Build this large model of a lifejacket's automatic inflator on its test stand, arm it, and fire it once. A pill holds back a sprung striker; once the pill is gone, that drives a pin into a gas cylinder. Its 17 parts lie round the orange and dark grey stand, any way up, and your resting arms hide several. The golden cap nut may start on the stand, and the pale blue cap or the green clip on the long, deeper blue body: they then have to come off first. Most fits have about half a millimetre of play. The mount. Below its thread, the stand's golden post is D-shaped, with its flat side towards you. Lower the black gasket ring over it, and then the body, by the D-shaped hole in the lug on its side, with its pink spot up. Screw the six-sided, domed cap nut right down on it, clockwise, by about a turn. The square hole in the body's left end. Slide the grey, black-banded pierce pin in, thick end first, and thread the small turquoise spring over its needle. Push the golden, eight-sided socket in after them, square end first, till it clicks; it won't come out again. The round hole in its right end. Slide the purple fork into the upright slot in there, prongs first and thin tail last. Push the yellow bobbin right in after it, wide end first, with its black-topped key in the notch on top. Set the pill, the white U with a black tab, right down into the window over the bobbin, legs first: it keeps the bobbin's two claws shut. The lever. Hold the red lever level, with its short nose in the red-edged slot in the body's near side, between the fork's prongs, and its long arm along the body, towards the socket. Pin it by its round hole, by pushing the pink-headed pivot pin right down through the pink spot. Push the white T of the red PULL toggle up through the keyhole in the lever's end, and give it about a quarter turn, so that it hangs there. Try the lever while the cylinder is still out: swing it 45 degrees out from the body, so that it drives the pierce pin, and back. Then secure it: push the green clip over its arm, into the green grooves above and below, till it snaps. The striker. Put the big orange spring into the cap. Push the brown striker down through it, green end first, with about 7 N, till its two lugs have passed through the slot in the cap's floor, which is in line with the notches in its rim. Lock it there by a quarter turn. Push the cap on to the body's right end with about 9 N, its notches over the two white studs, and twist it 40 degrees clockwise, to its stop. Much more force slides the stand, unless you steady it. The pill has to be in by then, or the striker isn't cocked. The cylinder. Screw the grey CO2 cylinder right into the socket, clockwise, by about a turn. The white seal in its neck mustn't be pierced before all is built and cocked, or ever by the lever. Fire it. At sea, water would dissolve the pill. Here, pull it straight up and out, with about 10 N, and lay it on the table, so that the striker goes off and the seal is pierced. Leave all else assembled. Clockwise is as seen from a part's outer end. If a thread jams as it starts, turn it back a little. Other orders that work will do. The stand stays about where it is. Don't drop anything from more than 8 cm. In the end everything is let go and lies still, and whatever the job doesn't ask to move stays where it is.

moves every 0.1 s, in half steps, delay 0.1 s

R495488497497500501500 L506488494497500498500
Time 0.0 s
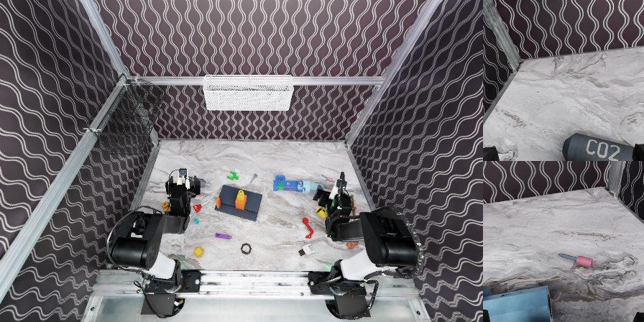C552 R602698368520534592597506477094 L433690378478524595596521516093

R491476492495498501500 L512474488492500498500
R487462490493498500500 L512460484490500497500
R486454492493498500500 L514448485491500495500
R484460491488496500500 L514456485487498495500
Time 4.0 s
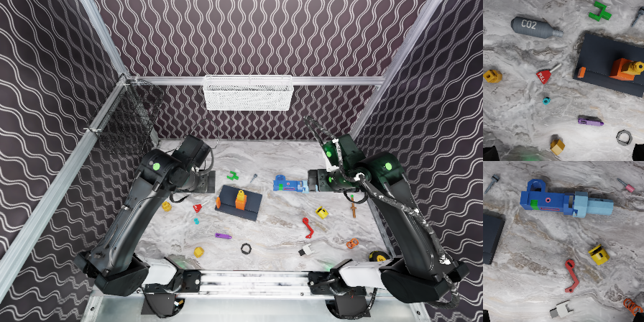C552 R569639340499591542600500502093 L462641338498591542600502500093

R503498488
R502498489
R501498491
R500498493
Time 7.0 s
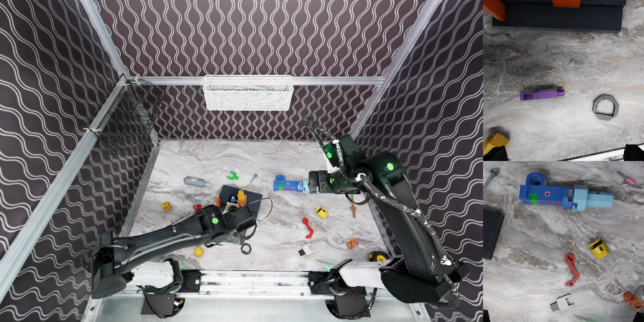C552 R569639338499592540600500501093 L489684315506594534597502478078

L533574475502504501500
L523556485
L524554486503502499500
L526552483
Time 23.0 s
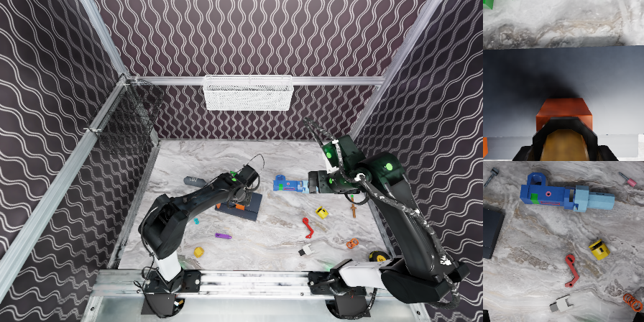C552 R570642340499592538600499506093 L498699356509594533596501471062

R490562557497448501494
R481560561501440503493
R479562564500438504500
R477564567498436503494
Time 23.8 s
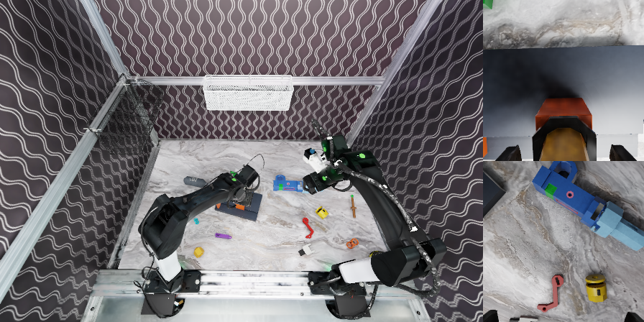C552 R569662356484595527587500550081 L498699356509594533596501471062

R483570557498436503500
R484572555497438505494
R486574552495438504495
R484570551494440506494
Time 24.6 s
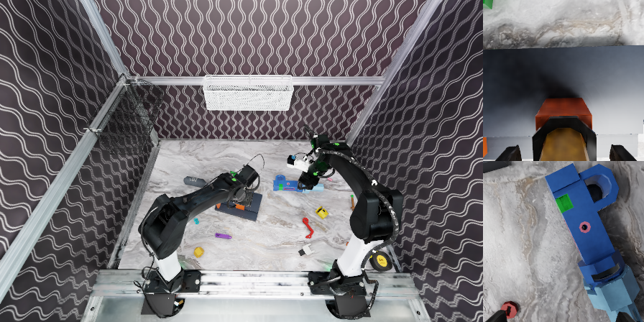C552 R565687374475597507543504590070 L498699356509594533596501471062

R491536523494460506500
R493532517493464508500
R491534523491464507500
R496532507489474507500
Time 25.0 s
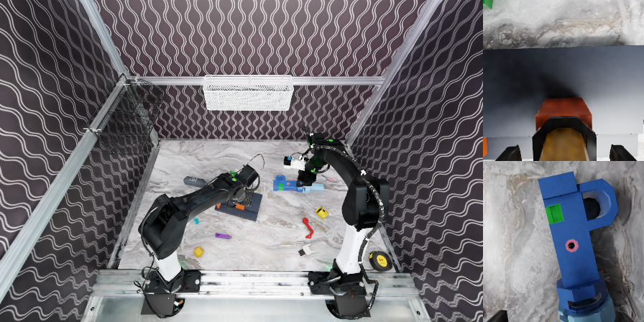C552 R564692380474597504528503596070 L498699356509594533596501471062

R497528498487478506493
R499520495487480506493
R497518498489482507500
R498522496487484506500
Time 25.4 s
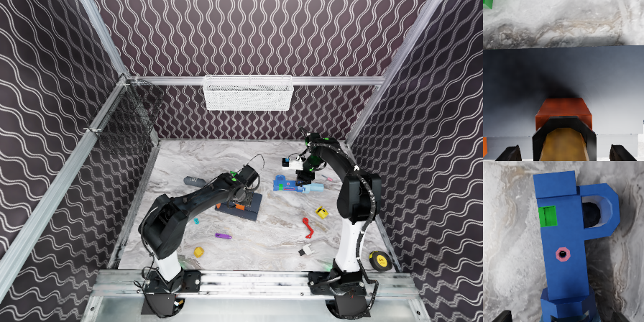C552 R563696383474597501516504599064 L498699356509594533596501471062

R498524492487486506500
R499522495487486506500
R499520495487488506500
R500518493487490506500
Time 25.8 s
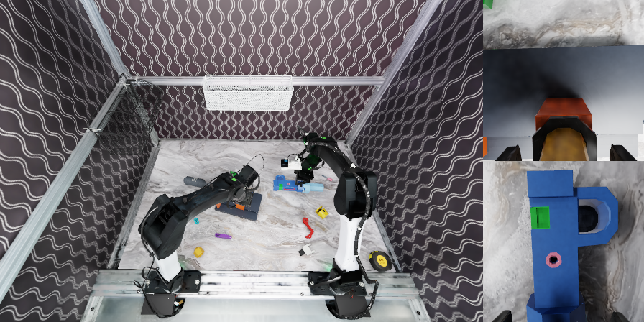C552 R563699385475597499509504600064 L498699356509594533596501471062

R501514487485492505500
R501510482485496505500
R501506482487498506500
R499506481487500506500
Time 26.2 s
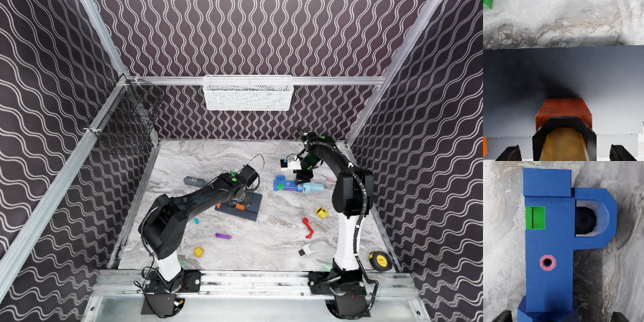C552 R563700386475597498506504600064 L498699356509594533596501471062

R501506482487500506500
R501506482487500506500
R500506484488500505500
R498506487491500504500
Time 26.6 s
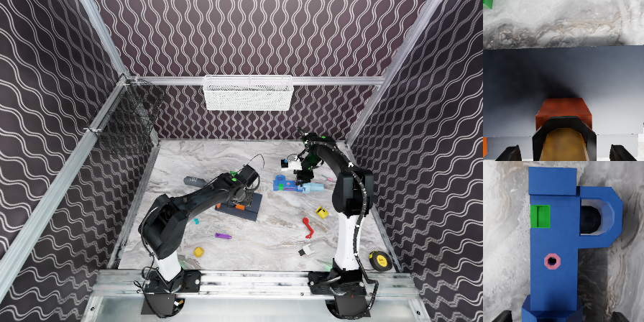C552 R563701385473596494506508600064 L498699356509594533596501471062

R496502491494500503500
R498500496
hold
hold
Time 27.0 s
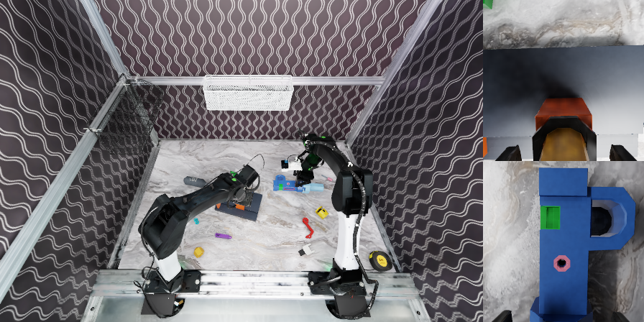C552 R563701384472596492506511599064 L498699356509594533596501471062

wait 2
R493520500
R486534501503498499500
R484540500
R485544498
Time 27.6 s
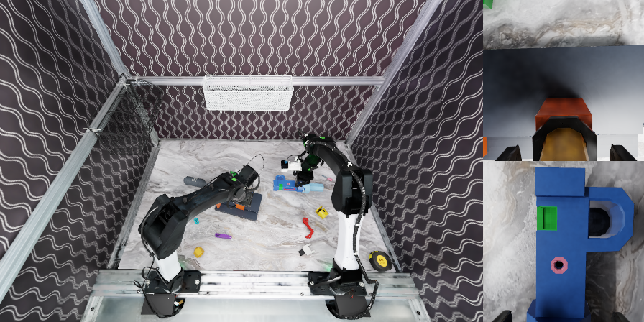C552 R563704384472596492506510599064 L498699356509594533596501471062

R483540502
R481536501
R480534498
R483528497
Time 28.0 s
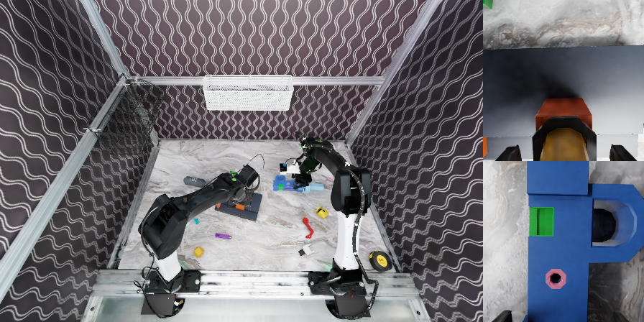C552 R562707384472596492505509599064 L498699356509594533596501471062

R486526496
R486528496
R485530494
R485528494
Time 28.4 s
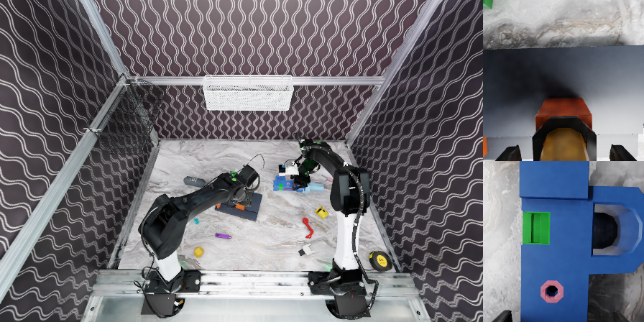C552 R561710384472596493505509600064 L498699356509594533596501471062

R488522493
R490516494
R490514494
R490512494
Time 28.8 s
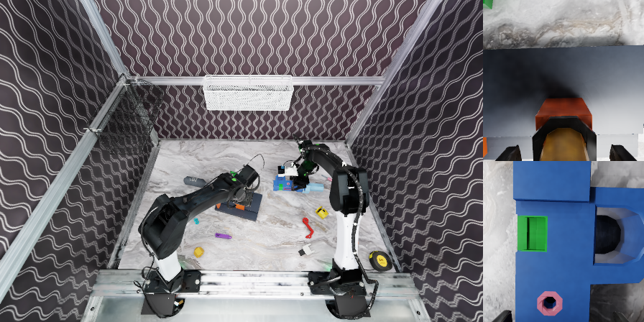C552 R560711384472596493505508600064 L498699356509594533596501471062

R491512492
R492510493
R495506497
hold
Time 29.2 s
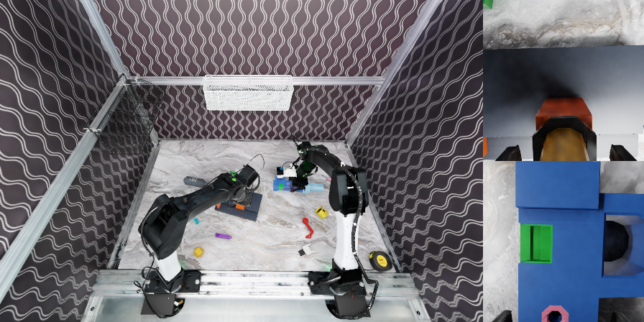C552 R559713383472596492505510599064 L498699356509594533596501471062

hold
hold
hold
hold
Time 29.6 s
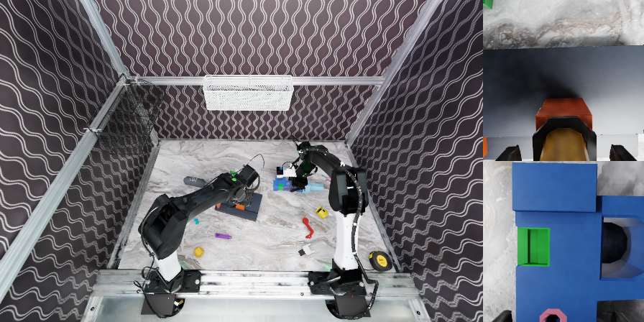C552 R559713384472596493506509599064 L498699356509594533596501471062

hold
R501500498499500497460
R501500498499500497460
R501500498499500497460
R502502501501500498461
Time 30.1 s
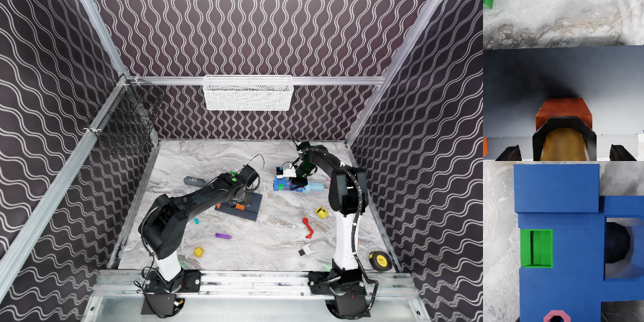C552 R559713383473596492506510599039 L498699356509594533596501471062

R502500501500500500461
R502500501500500500461
R498466496 L501462498
R494434494 L499424497
R472402477502502501490 L483386497501498498500
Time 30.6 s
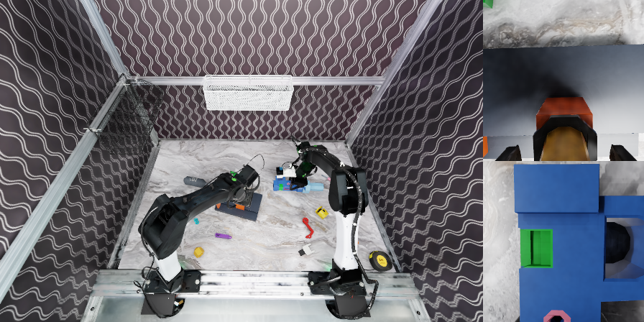C552 R559712382473596491506511599039 L498697356508594532596502471062

R450374466506506501490 L467362497504496498500
R439366462510508503490 L435386485504494500500
R439360462513510505490 L415408475507492500500
R447370464513512505490 L406432470506492501500
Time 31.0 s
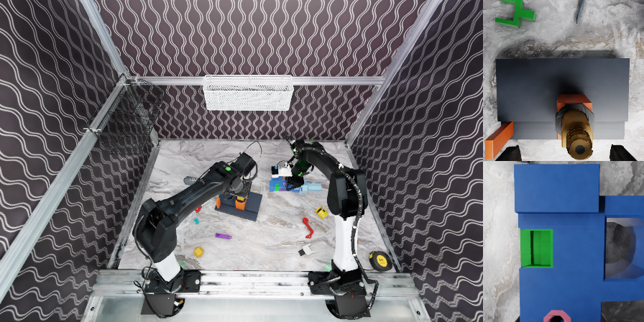C552 R550702377473596490506512599039 L493681357509593536597501474062

R452386463513514505490 L403452471506492501500
R451396462510514506490 L407462473507492500500
R449398461511512504490 L410466475507494500500
R448402458511512504490 L412464476510494499500
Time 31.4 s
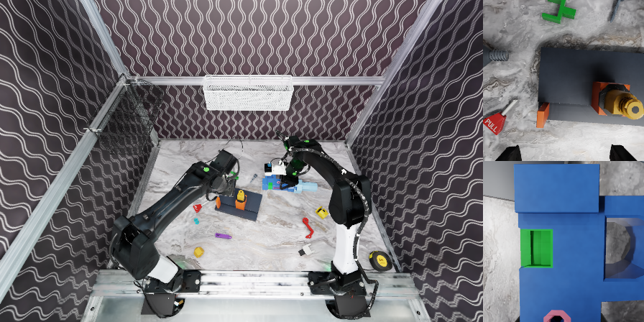C552 R541691371472596492510511599039 L477675354506591540598502481062

R448402458513514505490 L414464480511494497500
R447400460515514506490 L415468478511496497500
R444402460516516509490 L417472479510496494500
R442408461516516509490 L422476479510498494500
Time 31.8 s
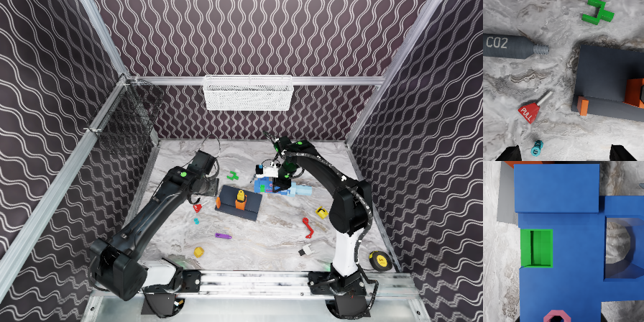C552 R531684363473596493513511599039 L461671353503589546599503489062

R441412463517516510490 L424478479510498494500
R437416461517516510490 L437486481510502494500
R434418462519516511490 L448492486511504493500
R439420466519516511490 L461498491511504493500
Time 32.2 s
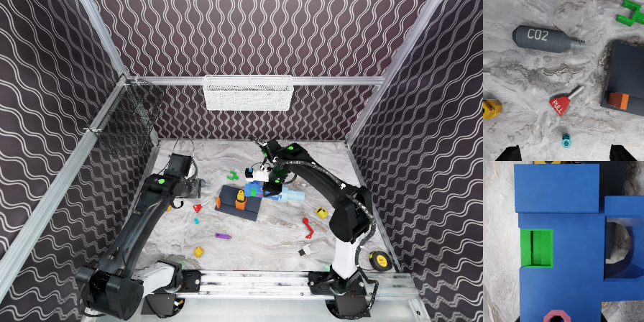C552 R521680354475597495518509598039 L447671349500588548600502496062

R457428486520514514490 L483492497511508493500
R447432487518510520490 L502486504510510494500
R435434488520506526490 L514482508510510494500
R428434484521502528490 L515482506510508494500
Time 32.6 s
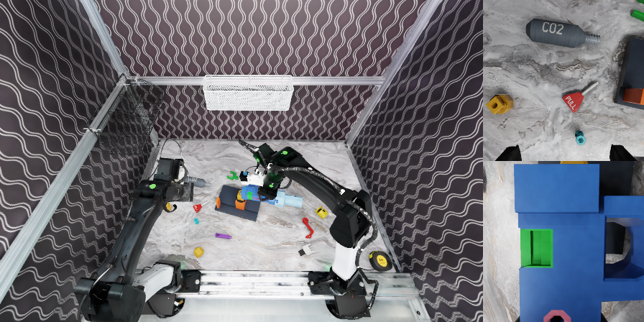C552 R520679351481598499527506596039 L443672348500587549600502495062

R424436483519498530490 L513482505510506494500
R422438487517496533490 L513482505510506494500
R422444494518492536490 L510486503508504495500
R422450494517488538490 L506492501505502496500
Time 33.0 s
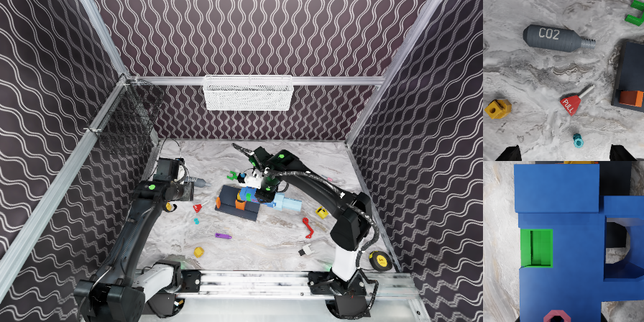C552 R519678348485599502533503595039 L444670349502586552600501494062

R421456496517486538490 L504496500
R420460495515484537490
R420466495515484537490
R420468495514484536490
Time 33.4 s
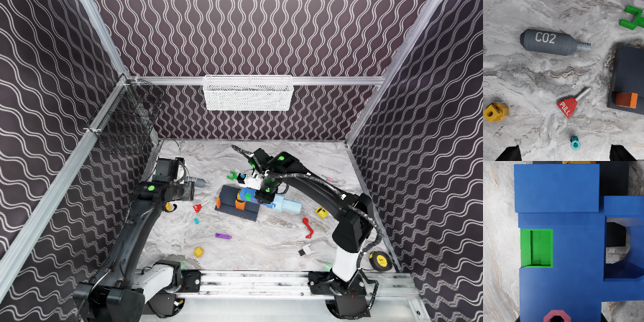C552 R519679348485599504534501594039 L444670349504585552600500493062

R419464496513482538490
R419456496513482538490
R418454498512480539490
R418454498512480539490
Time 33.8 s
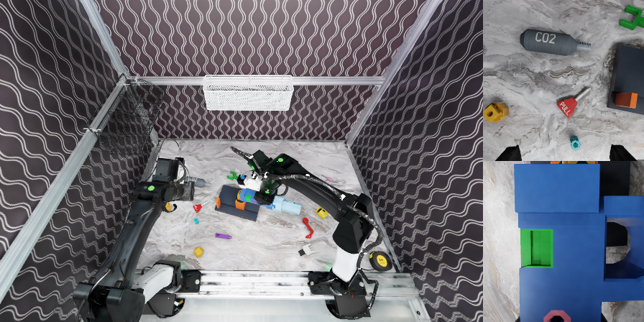C552 R519680348486599505535501594039 L444670349504585552600500493062

R418454498512480539490
R418454498512480539490
R418454498512480539490
R418454498513480540490
R430454501512484535490
R442454503511486529490
R452454502509488524490
R461454503507492520490
R468454502504494516490
R476454502505494512490
R482456503505496512490
R487458502506496510490
R494460503505498508490
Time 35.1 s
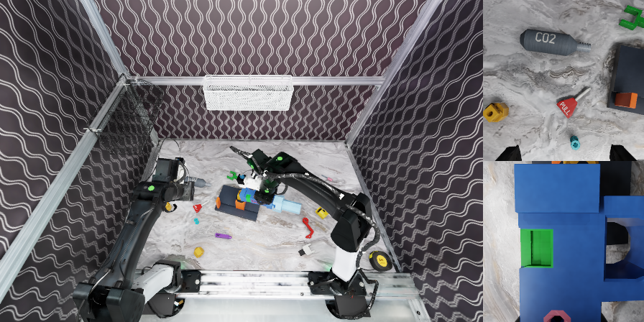C552 R519679347487599503535502594039 L444670349504585552600500493062

R498462503504500505490
R500462507505500503490
R499466509507500504490
R498468511509500505490
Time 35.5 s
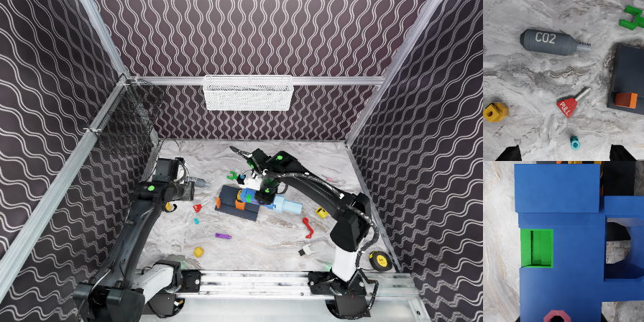C552 R519678347489599501535503594039 L444670349504585552600500493062

R496468511508500507490
R495468513509500508490
R495468513509500508490
R494466515509500508490
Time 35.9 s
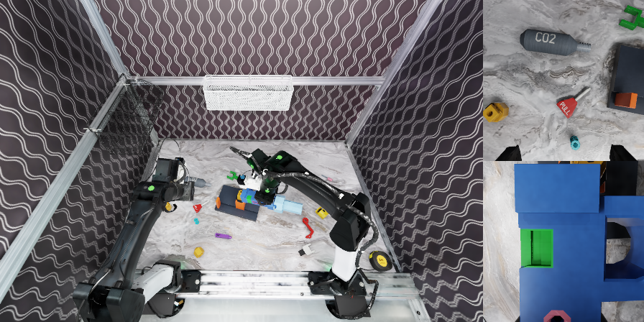C552 R520678346489599500535504594039 L444670349504585552600500493062

R495470513509500508490
R497476510507500504490
R501488503
R501490503
